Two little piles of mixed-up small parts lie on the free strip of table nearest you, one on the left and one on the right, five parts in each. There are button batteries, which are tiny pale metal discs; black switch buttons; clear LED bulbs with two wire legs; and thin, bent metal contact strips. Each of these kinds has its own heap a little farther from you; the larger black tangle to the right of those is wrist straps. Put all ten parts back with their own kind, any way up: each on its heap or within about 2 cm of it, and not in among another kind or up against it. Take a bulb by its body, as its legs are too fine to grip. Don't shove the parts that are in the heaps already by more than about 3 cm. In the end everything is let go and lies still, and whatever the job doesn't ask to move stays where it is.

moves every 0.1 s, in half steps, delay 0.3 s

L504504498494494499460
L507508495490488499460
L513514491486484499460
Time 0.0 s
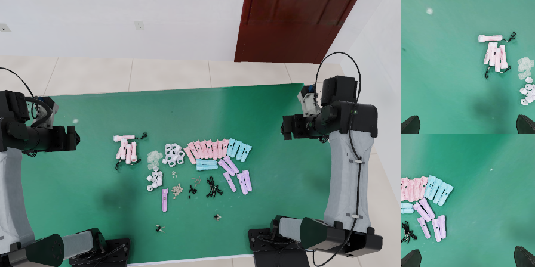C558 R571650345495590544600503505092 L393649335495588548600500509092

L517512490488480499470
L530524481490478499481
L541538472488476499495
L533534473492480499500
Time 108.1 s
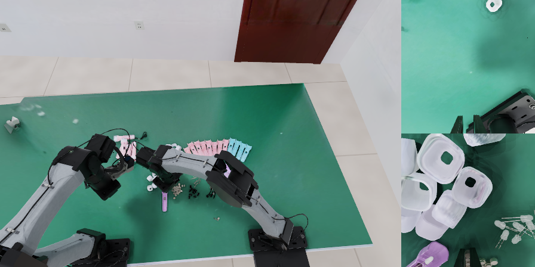C558 R466725325501600498566501575006 L421692309501600499576499435012

hold
hold
R500500500500500498507
R500500500500500498507
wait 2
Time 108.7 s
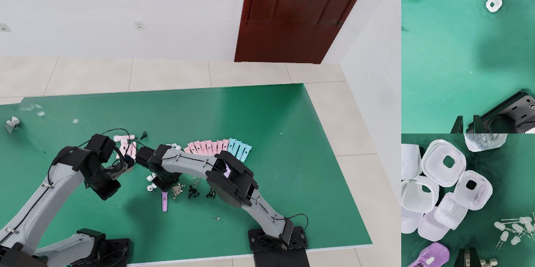C558 R466725325501600498566501575007 L421692309501600499576499435012

hold
hold
R498490502502500502500
R496480502504500504500
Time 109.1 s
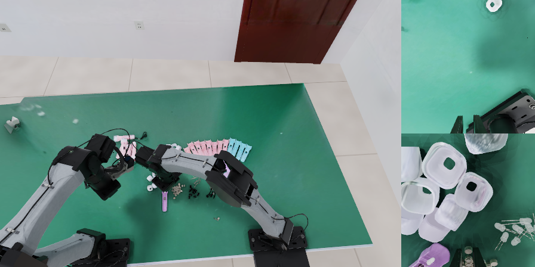C558 R466725325502600498566500575012 L421692309501600499576499435012

R505460494505496511500
R515440487509494515500
R543440468507490515500
R558446457507490515500
R569462446505488511500
R550476454504490504500
R551484452502488504500
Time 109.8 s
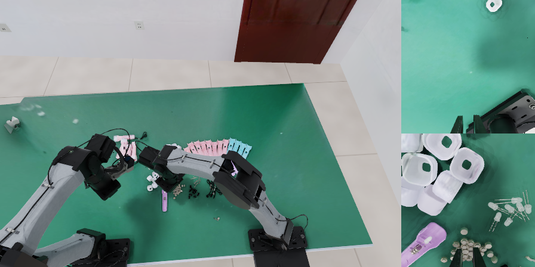C558 R471720322497600501564501577012 L421692309501600499576499435012

R557488451504488504500
R574486442502486504500
R550482458503488506500
R550484458501488506500
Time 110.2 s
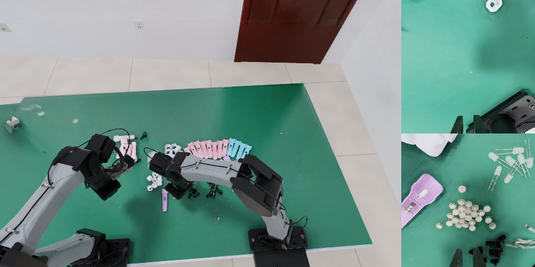C558 R481719315496600501561501580012 L421692309501600499576499435012

R557490453501488506500
R563494448502488504500
R563492446501488506500
R563492448501488506500
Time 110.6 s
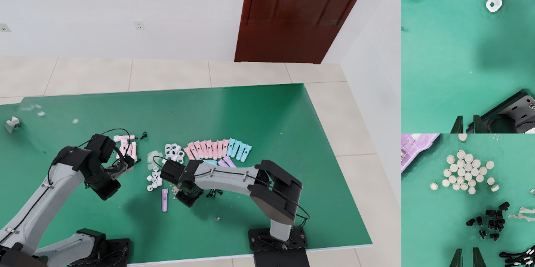C558 R490718309496600502556501583012 L421692309501600499576499435012

R552494457502490504500
R544498462502490504500
R541502466500492502500
R543504466500492502500
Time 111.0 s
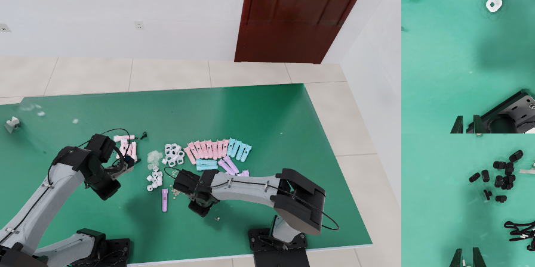C558 R500717302494600502552501585012 L421692309501600499576499435012

R530500475500494504500
R526504478500494502500
R524506478500494502500
R526508478500494500500
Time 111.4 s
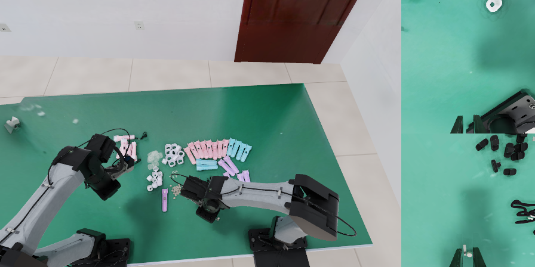C558 R505718298494600502550501587012 L421692309501600499576499435012

R524506480
R520506484
R517510486500496500500
R513514489498496498500
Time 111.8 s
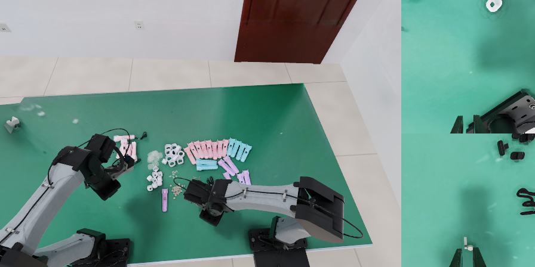C558 R507718296495600501548501588012 L421692309501600499576499435012

R513516489
R513516489
R515516489
R515514489
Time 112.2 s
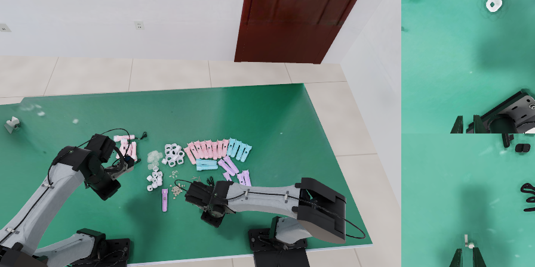C558 R508719295496600501547501588012 L421692309501600499576499435012

R515512489
R515512489
R515512489
R511508491
R503502494
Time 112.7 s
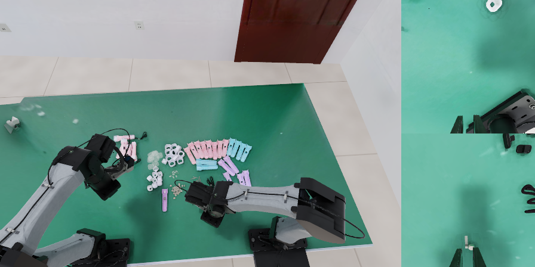C558 R509720295496600501547501588012 L421692309501600499576499435012

hold
hold
hold
hold
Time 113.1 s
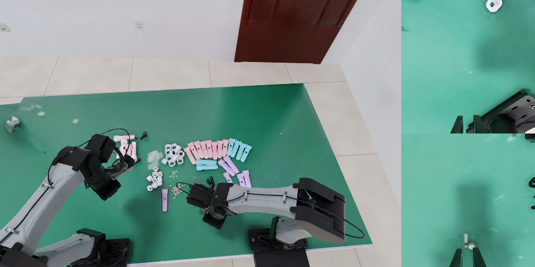C558 R510721294497600501546501589012 L421692309501600499576499435012

R498506498498500498500
R500514498498500496500
R502520498499500494500
R504522498497500492500
R506524497497502490500
R504524498497502490500
R504520498497502492500
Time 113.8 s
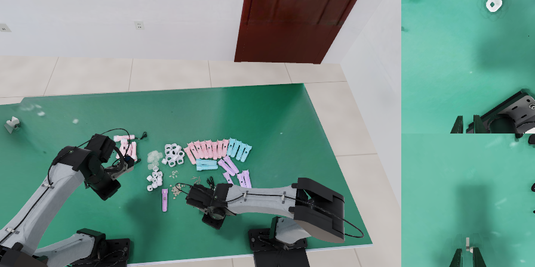C558 R509722294498600501546500589012 L421692309501600499576499435012

R504516498499502494500
R500512500
R502514500499502494500
R504514500499502494500
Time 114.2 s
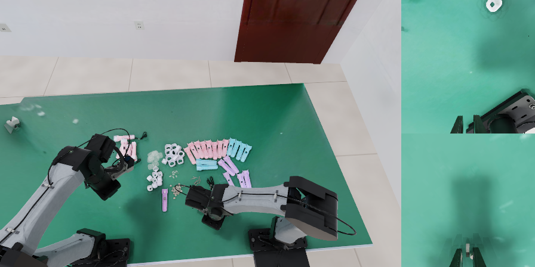C558 R510724293500600500546500589012 L421692309501600499576499435012

R504512500499502494500
R502508500
R504508500
R504508500
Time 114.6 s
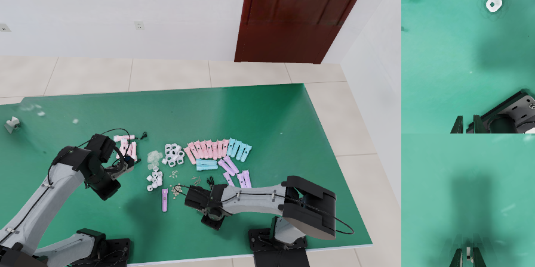C558 R509725293500600500546500589012 L421692309501600499576499435012

R502508500
R502506500
hold
hold
hold
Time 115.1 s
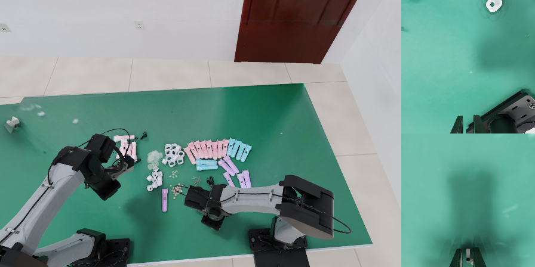C558 R510726293502600499546500589012 L421692309501600499576499435012

R498500502500502500495
R498500502500502500495
R500500502500502500495
R500500504500502498495
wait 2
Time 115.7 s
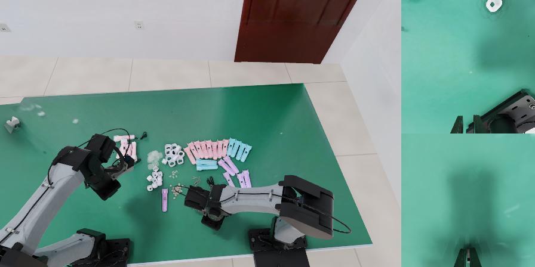C558 R510726293502600499545500589002 L421692309501600499576499435012

hold
hold
R498500502502502500507
hold
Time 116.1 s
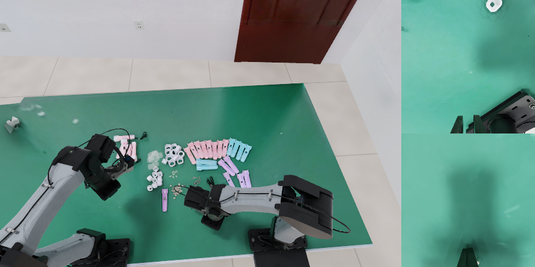C558 R510726293502600499545500589001 L421692309501600499576499435012

hold
hold
R496492504502500504500
R491484505503500508500
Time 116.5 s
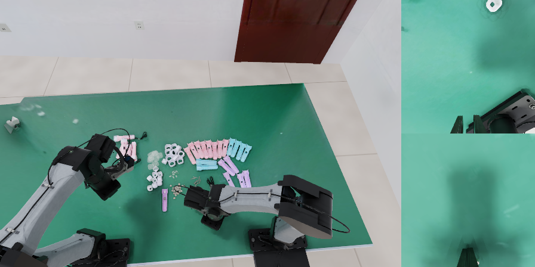C558 R510726293503600499546500589002 L421692309501600499576499435012

R481468510507496517500
R470450515510490525500
R454444538512482525500
R445444555512474521500
R446452563510472517500
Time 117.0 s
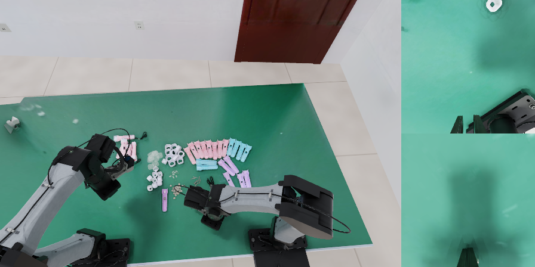C558 R509724294500600500546500589002 L421692309501600499576499435012

R450470566507468507500
R456482566504464498500
R453488570504462496500
R451486572504460498500
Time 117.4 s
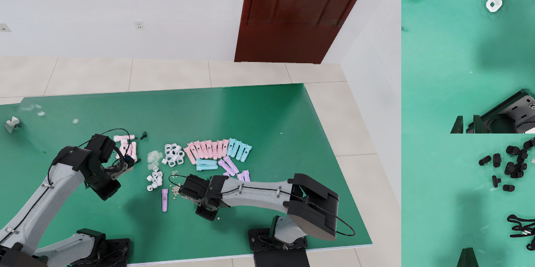C558 R501718303491599505539499592002 L421692309501600499576499435012

R451484572504460498500
R458484560502464498500
R456486560502464498500
R458490558502464498500
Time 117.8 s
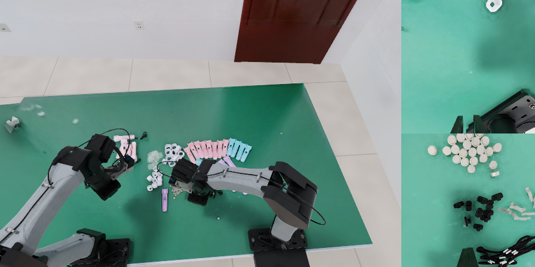C558 R493718316493600505525497597002 L421692309501600499576499435012

R466490547502470500500
R475498536500472498500
R479502530498474498500
R479508530496476498500
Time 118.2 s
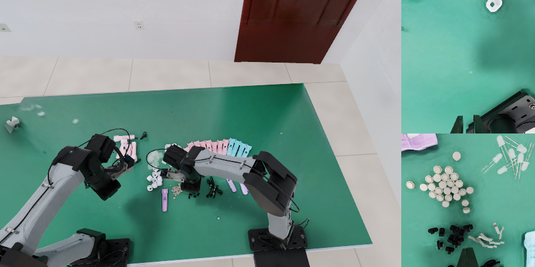C558 R486719326495600505512496599002 L421692309501600499576499435012

R488502519496482498500
R491502509496484500500
R494502503496486500500
R496506504496486500500
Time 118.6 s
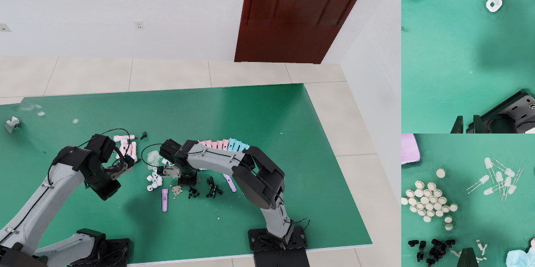C558 R484721330499600503504497600002 L421692309501600499576499435012

R498508502496488498500
R498502502496490500500
R496500502496492500500
R498500500496492500500
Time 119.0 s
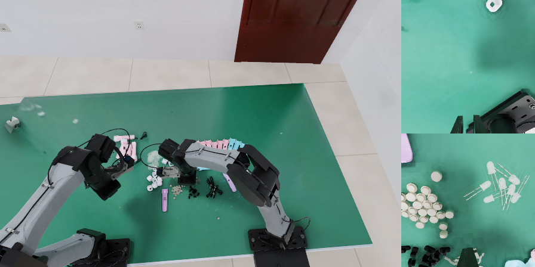C558 R484724330501600502499498600002 L421692309501600499576499435012

R498502500496494502500
R498498500498494502500
R498494500498494502500
R498494500498494502500
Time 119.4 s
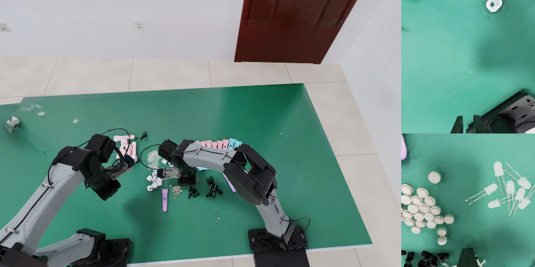C558 R484726330503600500498500600002 L421692309501600499576499435012

R496494500498494502500
R496494500498496504500
R496492500
R496492500
R498492502
R496492500
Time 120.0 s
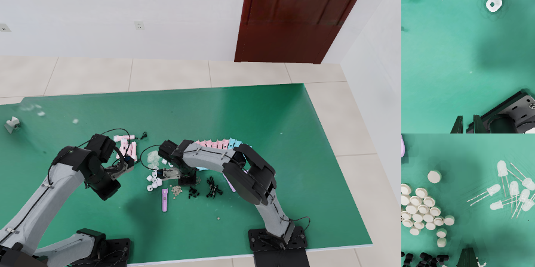C558 R485726330503600500497500600002 L421692309501600499576499435012

R496494500
R496494498
R496494498
R496494498
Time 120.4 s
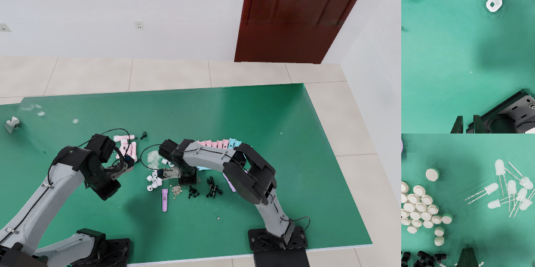C558 R485726331503600500495500600002 L421692309501600499576499435012

R498496500
R498496500
R498496500
R500496500
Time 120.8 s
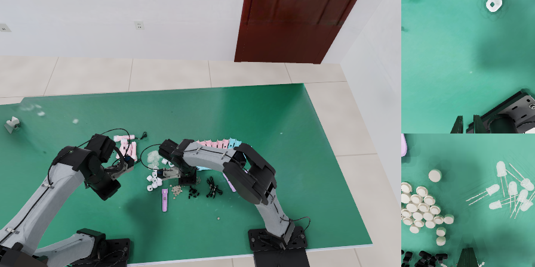C558 R484726330503600499495501600002 L421692309501600499576499435012

R500496500502500500514
R500496500502500500513
R500496500502500500507
hold
hold
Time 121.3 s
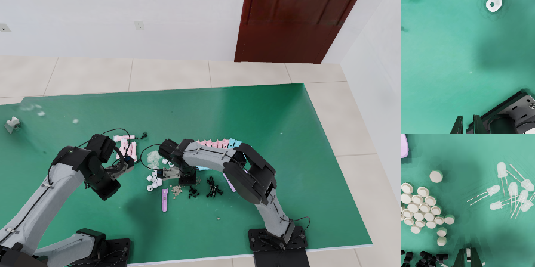C558 R484726330502600499495501600014 L421692309501600499576499435012

hold
R498488502502500502500
R496480504504500504500
R498462498507500509500
R503448492509500513500
R527460466507500511500
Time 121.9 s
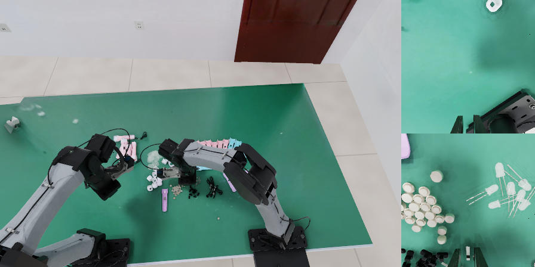C558 R484724331501600500495500600014 L421692309501600499576499435012

R549484444503500506500
R559504427
R559514421
R557516423
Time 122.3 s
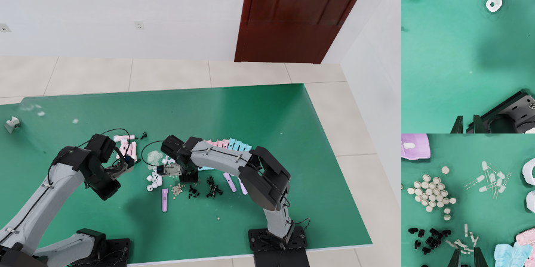C558 R486715328492600506495494600014 L421692309501600499576499435012

R557518429496502498500
R559520429
R559520427
R550520438
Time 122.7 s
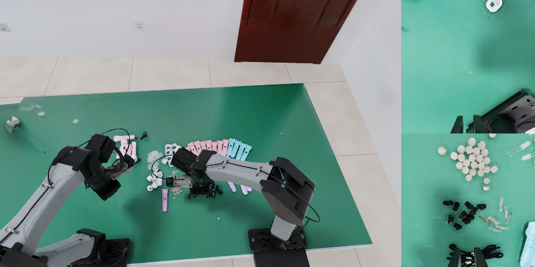C558 R495714316492600506494494600014 L421692309501600499576499435012

R547518442496502498500
R549520442
R543520452496502496500
R536520457496504496500
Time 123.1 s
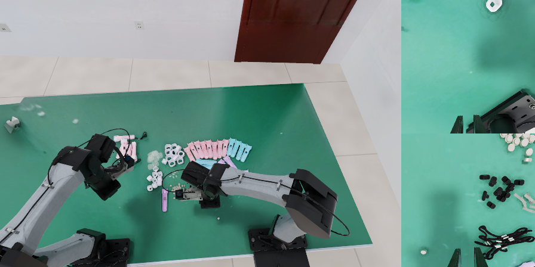C558 R503715307490599505493494600014 L421692309501600499576499435012

R536524461495504493500
R538524461495504491500
R529522473497504492500
R526524474495504491500
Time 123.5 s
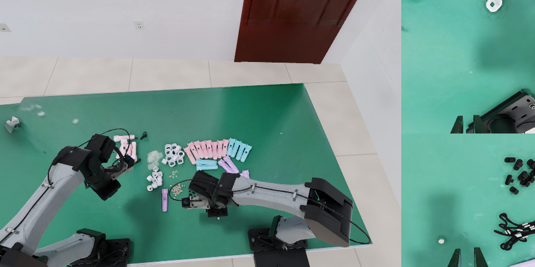C558 R508715300489599505493494600014 L421692309501600499576499435012

R528526474495502489500
R528528474495502489500
R528526476495502489500
R526524480497502490500
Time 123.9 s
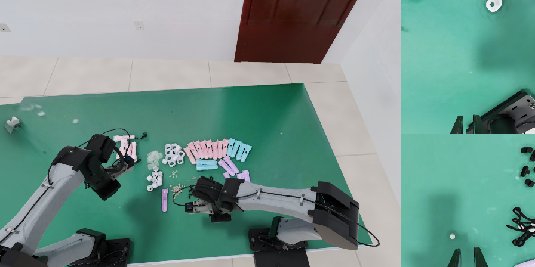C558 R510716297490599505493495600014 L421692309501600499576499435012

R522526484497502490500
R519532486495502488500
R521534490495502486500
R519532490495502488500
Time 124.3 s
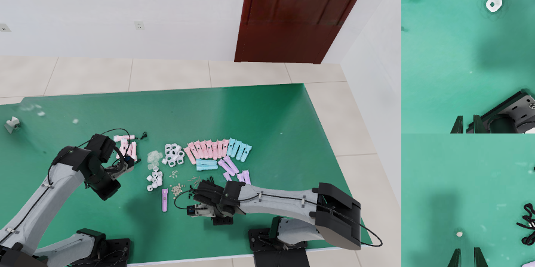C558 R512717295491599504493495600014 L421692309501600499576499435012

R519530490497502488500
R517528492497502490500
R517526492497502490500
R519526492497502488500
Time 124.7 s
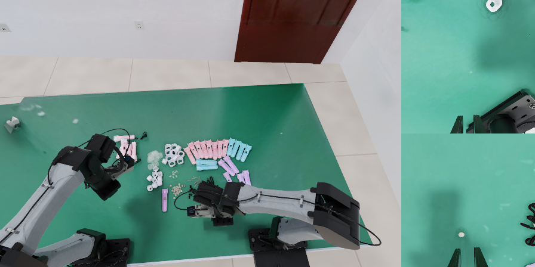C558 R512718295492600503493496600014 L421692309501600499576499435012

R519526492497502488500
R515520493497502490500
R508512497
R504506498
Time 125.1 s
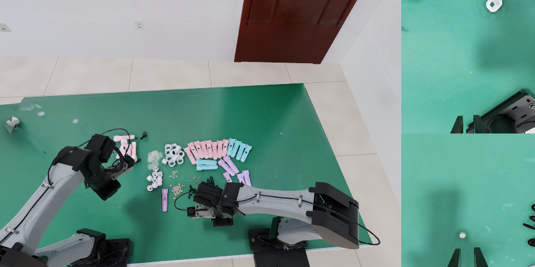C558 R513719294494600502493497600014 L421692309501600499576499435012

hold
hold
hold
hold
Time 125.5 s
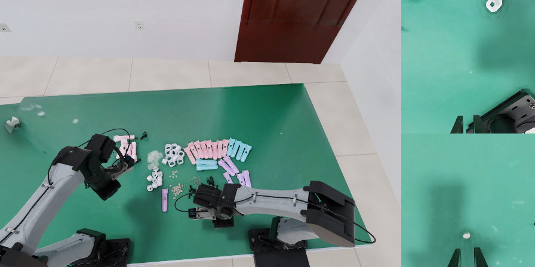C558 R514721293497600502494498600014 L421692309501600499576499435012

R500508500498498498500
R500516500498498496500
R500520498499498494500
R502512498
R502512500498500496500
R500512500498500496500
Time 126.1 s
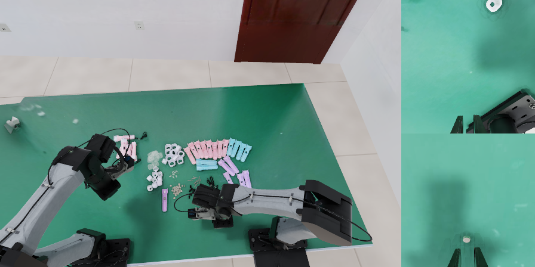C558 R514723293499600501494499600014 L421692309501600499576499435012

R502512500
R500508502
R498506502
R500506502
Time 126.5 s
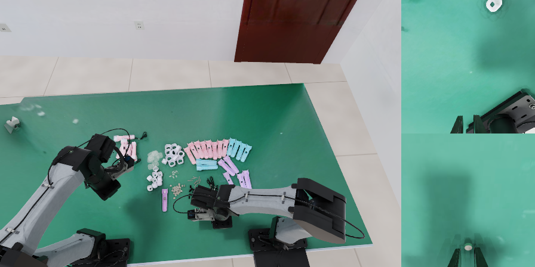C558 R514725293501600500494500600014 L421692309501600499576499435012

R500504500
hold
hold
hold
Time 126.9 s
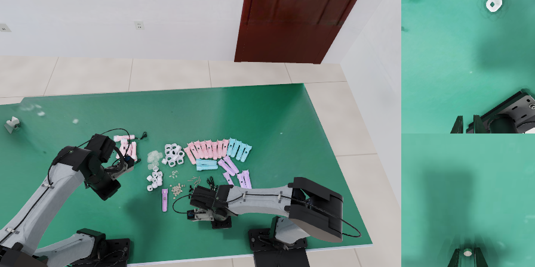C558 R514726293501600500494500600014 L421692309501600499576499435012

hold
R500500502498500498491
R500500502500500498491
hold
hold
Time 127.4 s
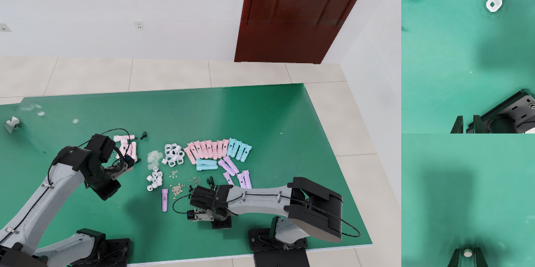C558 R514726293501600500494500600008 L421692309501600499576499435012

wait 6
R494492501502500504500
R490484503501500508500
R477466510505506516500
R466450515508514527500
R441442529507526529500
R424442539506536525500
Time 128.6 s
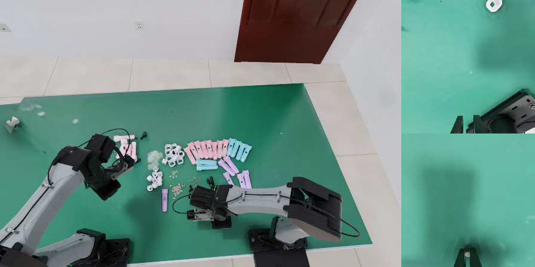C558 R514726293501600500494500600006 L421692309501600499576499435012

R430452538504534518500
R432468540499538510500
R430480544496544504500
R436482540498538504500
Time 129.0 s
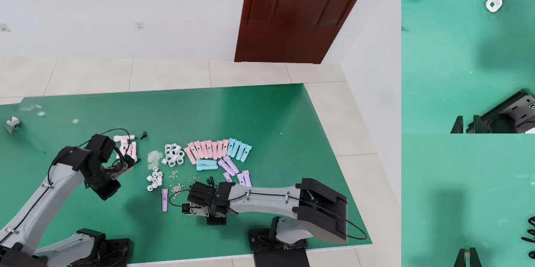C558 R505719297490599504506497600006 L421692309501600499576499435012

R434482540498540504500
R430480544498542504500
R436482542497538506500
R434482544497540506500
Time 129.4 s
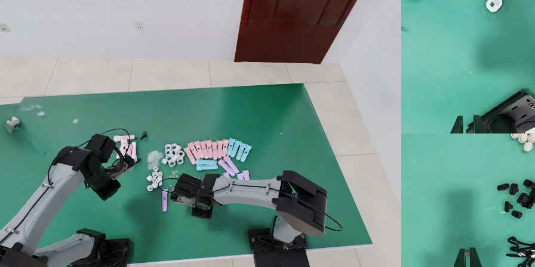C558 R496719302493600503524499597006 L421692309501600499576499435012

R434482542498542504500
R438486539498536504500
R449494535498534502500
R459500532498532500500
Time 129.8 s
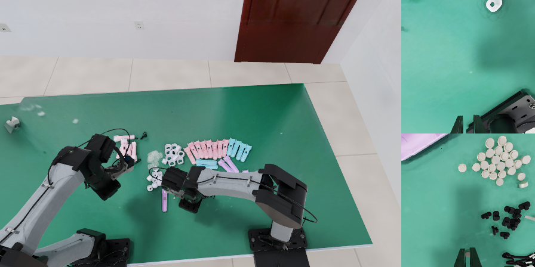C558 R485719308494600502541500591006 L421692309501600499576499435012

R459502530498530500500
R470496523498522502500
R480498518500520502500
R487500513500518500500
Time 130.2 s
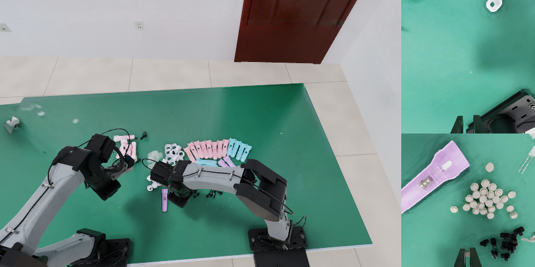C558 R478721311497600501554501584006 L421692309501600499576499435012

R489504511498516500500
R489506511498516498500
R489498511500512500500
R489498511500510502500
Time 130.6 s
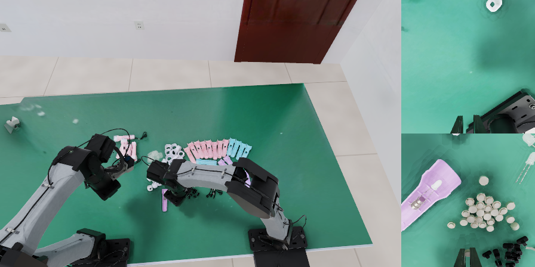C558 R477723312500600500561500579006 L421692309501600499576499435012

R491498509500506502500
R493500509
R491496511
R491492509
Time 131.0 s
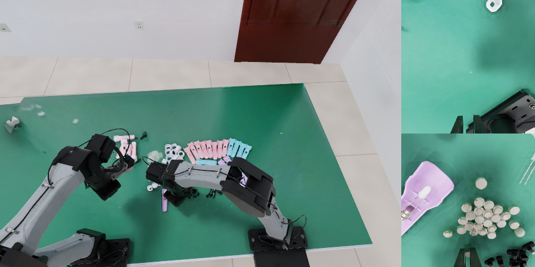C558 R478726312502600499564500577006 L421692309501600499576499435012

R493492509
R493492509
R493492509
R493492509
R491492509
R491494505
R494494503
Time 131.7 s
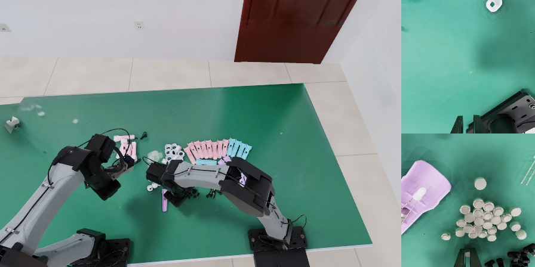C558 R478726313503600498564499576006 L421692309501600499576499435012

hold
hold
hold
hold
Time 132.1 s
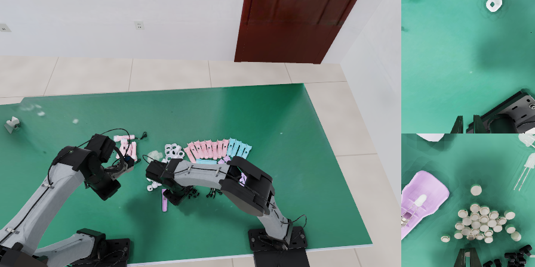C558 R477725313501600499565500576006 L421692309501600499576499435012

hold
R500500500500502498508
R500500500500502498508
R500502500500500500505
R502502498
